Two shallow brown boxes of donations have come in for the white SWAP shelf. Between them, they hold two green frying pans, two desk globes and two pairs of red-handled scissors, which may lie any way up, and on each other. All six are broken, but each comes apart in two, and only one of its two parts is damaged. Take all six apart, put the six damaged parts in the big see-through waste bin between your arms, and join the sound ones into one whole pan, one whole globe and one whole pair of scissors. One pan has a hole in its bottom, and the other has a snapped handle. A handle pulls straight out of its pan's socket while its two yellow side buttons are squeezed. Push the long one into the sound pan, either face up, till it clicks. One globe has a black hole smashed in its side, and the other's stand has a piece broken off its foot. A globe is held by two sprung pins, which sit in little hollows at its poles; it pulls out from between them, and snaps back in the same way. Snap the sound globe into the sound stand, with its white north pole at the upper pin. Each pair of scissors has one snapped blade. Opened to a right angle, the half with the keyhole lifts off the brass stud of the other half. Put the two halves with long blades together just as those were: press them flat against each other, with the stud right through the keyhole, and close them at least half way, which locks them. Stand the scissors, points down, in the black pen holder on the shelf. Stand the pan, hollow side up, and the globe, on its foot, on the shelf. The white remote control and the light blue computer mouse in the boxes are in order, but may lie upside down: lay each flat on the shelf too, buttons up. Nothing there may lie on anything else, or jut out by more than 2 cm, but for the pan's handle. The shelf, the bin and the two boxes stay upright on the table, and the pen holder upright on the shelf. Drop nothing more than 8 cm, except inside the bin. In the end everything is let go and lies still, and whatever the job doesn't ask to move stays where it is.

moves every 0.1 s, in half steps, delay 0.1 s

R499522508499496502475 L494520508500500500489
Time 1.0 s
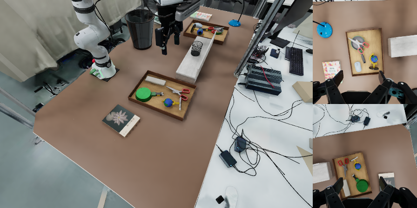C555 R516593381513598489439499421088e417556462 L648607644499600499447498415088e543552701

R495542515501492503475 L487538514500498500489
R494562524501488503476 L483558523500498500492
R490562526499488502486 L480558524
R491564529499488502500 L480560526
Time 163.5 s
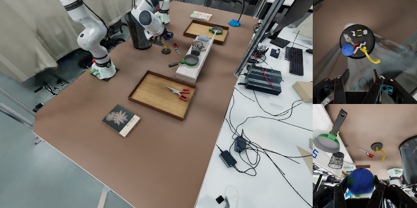C555 R520645505538564566413501549064e391549486 L465660597470594517408476467062e515551693

hold
hold
hold
hold
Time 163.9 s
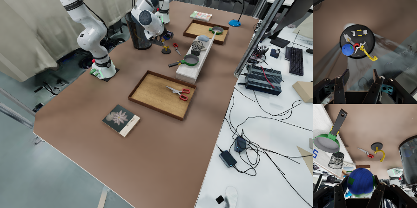C555 R520645505538564566413501549064e391549486 L465660597470594517408476467062e515551693

hold
hold
L500476500
L500452500
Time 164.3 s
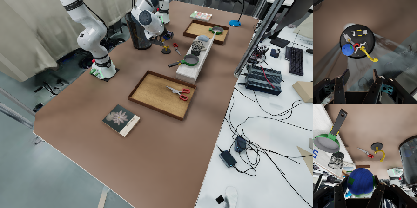C555 R520645505538564566413501549064e391549486 L465660597470594517408476467062e515551693

L507418499503490497500
L513408495505482494500
L529428480506474487500
L539452472507468485500
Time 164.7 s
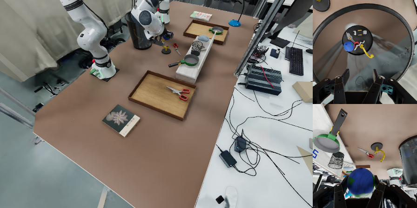C555 R520645505538564566413501549064e391549486 L467644595470594515412479458062e516550697

L550484461507466485500
L555496457506468487500
L556502453504470486500
L556500455504470486500
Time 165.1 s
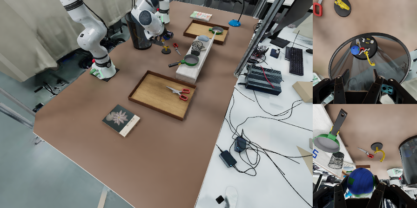C555 R520645505538564566413501549064e391549486 L477640587476596512423489437062e517551694

L556498455503468488500
L556498455505468489500
L556504453503468488500
L556506455503466488500
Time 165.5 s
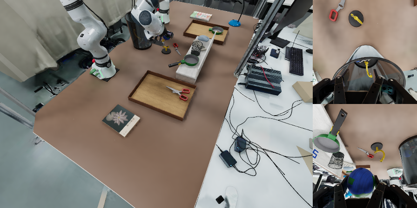C555 R520645505538564566413501549064e391549486 L488640578481598510439496421062e518552689

L552516458501464487500
L552524458501464487500
L544538461501464487500
L540544465500462489500
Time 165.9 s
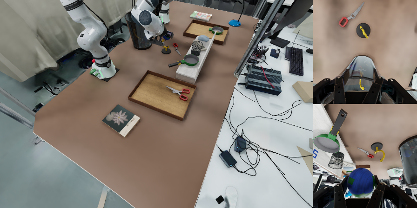C555 R520645505538564566413501549064e391549486 L499644569487599507462501407062e519554683

L535552472499464488500
L530558476499464488500
L524564480499466488500
L522568481498468490500
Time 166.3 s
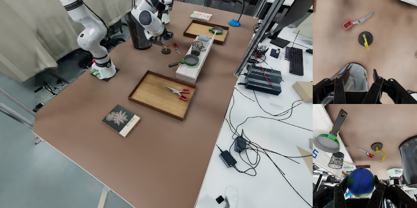C555 R520645505538564566413501549064e391549486 L506656563492600504489503401062e519557677

L518564484497468492500
L517558488497472492500
L512534492498484495500
L510528493498488495500
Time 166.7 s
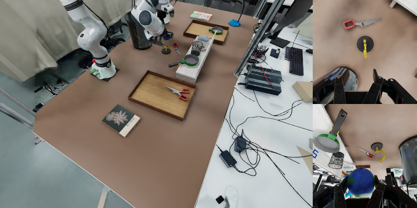C555 R520645505538564566413501549064e391549486 L509668561497600501509502400062e519559672

L510526493500486496500
L507530494500488496500
L502526495499494497500
L504516495499496497500
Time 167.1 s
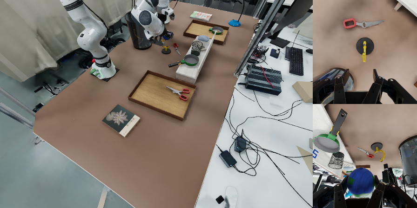C555 R520645505538564566413501549064e391549486 L510674560498600501518501402062e519561670

L504516500
L503516497499496497500
L503514499
L503514499
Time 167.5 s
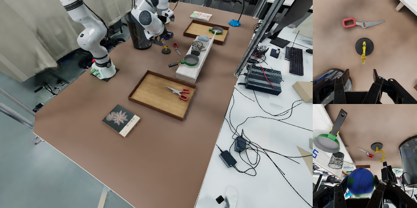C555 R520645505538564566413501549064e391549486 L511677559499600500520501402062e519562669

L503516499
L503512499
L503506499
hold
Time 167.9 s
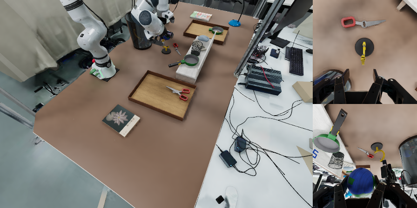C555 R520645505538564566413501549064e391549486 L511680559499600500520500402062e519562668

hold
hold
L503516499500502500470
L503534497500506500470
L503548497500506500474
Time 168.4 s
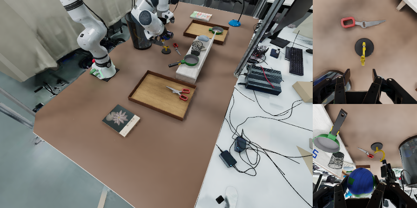C555 R520645505538564566413501549064e391549486 L511681559499600500519500402053e519563667

L503546497498504499484
L501522498498504499493
L500518500
L500520500
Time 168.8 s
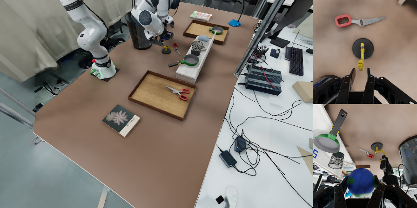C555 R520645505538564566413501549064e391549486 L512689559500600500516500401032e519565664

L500524500
L501520498
L501514498
L502514501
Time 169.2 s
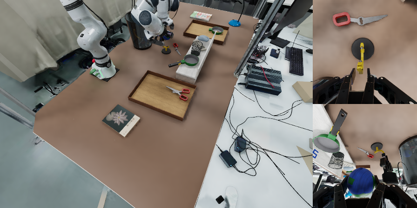C555 R520645505538564566413501549064e391549486 L511693559500600500516500401032e519566662

L502514501
L500512500
L501512498
L501514498
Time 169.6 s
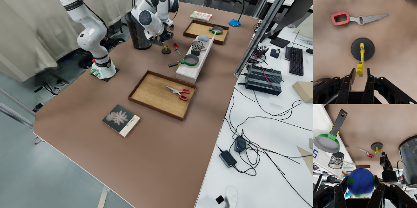C555 R520645505538564566413501549064e391549486 L512695559500600500516500401032e519567661

L501508498
hold
hold
hold
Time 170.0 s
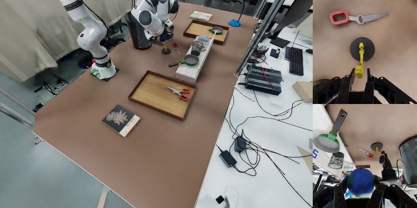C555 R520645505538564566413501549064e391549486 L512697559500600500516500401032e519568660

L501500503502500501468
L499500502502500501468
L498500499500500500472
L498500499500500500482
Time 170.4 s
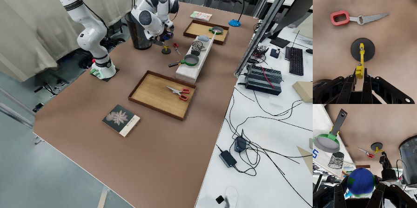C555 R520645505538564566413501549064e391549486 L512696559500600500516500401014e519567661

L500502500500500500490
L500502500500500500491
L500502500500500500491
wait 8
L502480501
L504458500500504500491
L511434500497518501491
L519424502496528505491
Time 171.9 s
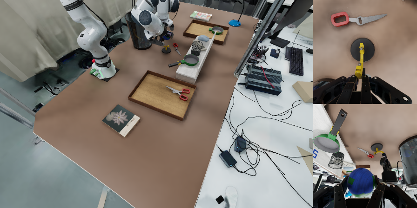C555 R520645505538564566413501549064e391549486 L512694558500600500515500401010e519567661

R512498517501494503490 L524442504493534506491
R525496533501486507490 L524458506493536506491
R538496546501480512490 L520468505493536506491
R546498545502478514490 L519468502493534506491
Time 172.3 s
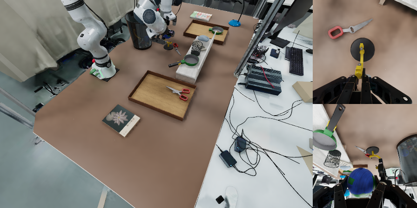C555 R522644509532565569410499543064e395549485 L517682559496600496487495401010e522562668

R545498547502478514490 L523470502492534503491
R544496548502478514490 L521470503492536503491
R543496550501478512490 L518470504492536503491
R542496548503478512490 L522468501489536504491
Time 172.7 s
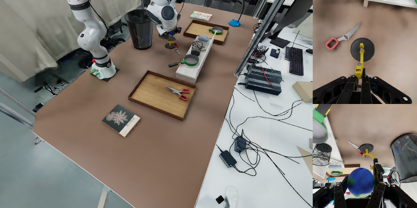C555 R531644520515566574405490528064e412551482 L522677559493599492462490408010e524559672

R543496546503478512490 L523470504490536502491
R544496548503476512490 L520470505490534502491
R543496546503478512490 L521470503490534502491
R540496542503482512490 L521470503490536502491
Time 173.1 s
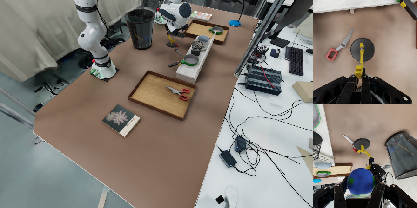C555 R538643530497564577403481512064e427557479 L526672559489599488440483422010e526557676

R531500534502484510490 L523470504488536501491
R525502533501486507490 L521470503488534501491
R516508532500492504490 L521468503488534501491
R511512529500494504490 L521470503489536500491
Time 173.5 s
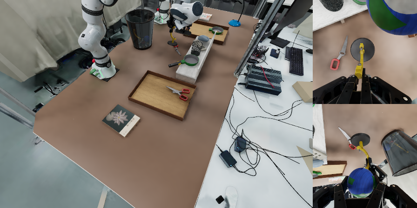C555 R544642538485562577403475501064e439564478 L531667559485597483422478441010e527556679

R501516522 L520470505487536499491
R500516520 L521470503487534499491
R500512509 L520470505487534499491
R501506503 L519472502487532499491
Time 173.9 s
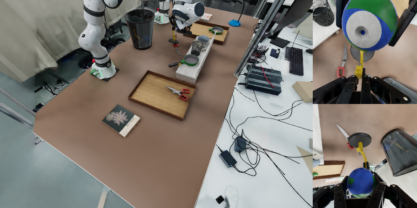C555 R544645542482562577404474499064e442567479 L536662559482596479409475466010e528555682

L510478502491520500491
L507482503494516499491
L505484502494518499491
L508480501494516499491
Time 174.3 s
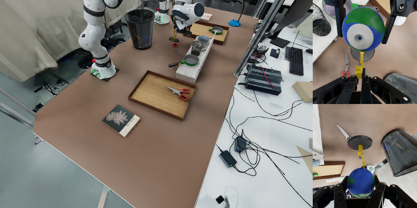C555 R544645542483562577404474499064e442567479 L539659559479595477405475482010e529554684

L510482502494512499491
L505482502494514499491
L504484502494514499491
L507484503494514499491
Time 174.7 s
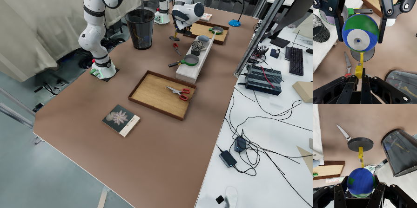C555 R544645542482562577404474499064e443567479 L541657559478594475403475493010e529554685

L504486502496508500491
L499490502
L497494503
L497494503
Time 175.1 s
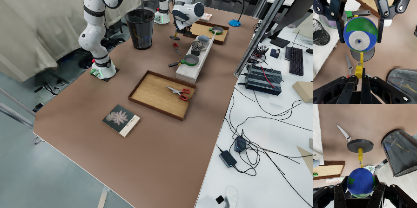C555 R544645542482562577404474499064e443567479 L542656559477594474403475498010e529554686

L497492501
L499494502
hold
hold
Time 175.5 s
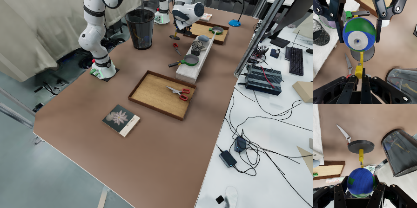C555 R544645542482562577404474499064e443567479 L542655559477594474403475498010e529553686

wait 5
R500506509501500498490
R498510514503498497490
R498510514
R500508511
R500504509502498496490
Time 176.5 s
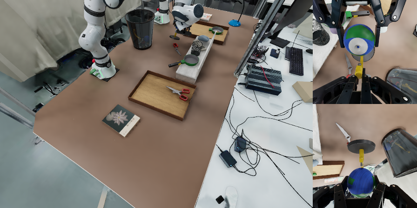C555 R544647544482561577403475498064e443567479 L542655559476594474403475498010e529553686

R498506514
R498510514503498497490
R499510513
R499506508503500497490
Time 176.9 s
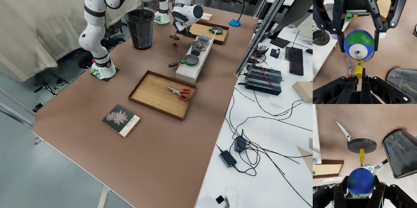C555 R544649547482561577403476496064e444568480 L542655559476594474403475498010e529553686

R499500506
R498498504
hold
hold
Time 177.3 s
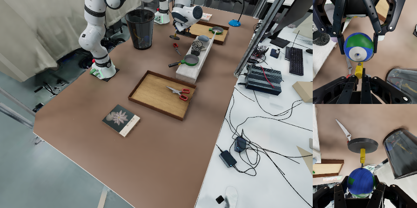C555 R544649548482560578403477496064e444568480 L542655559476594474403475498010e529553686

hold
R496496498
R496494498503502499490
R496496498
hold
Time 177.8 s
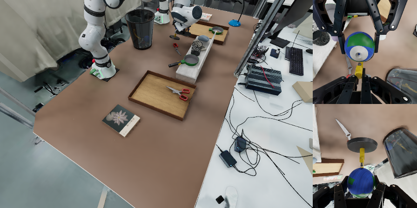C555 R544648547483560579403478496064e443567480 L542655559476594474403475498010e529553686

hold
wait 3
R501506507
R501510513499500502490
R501510512
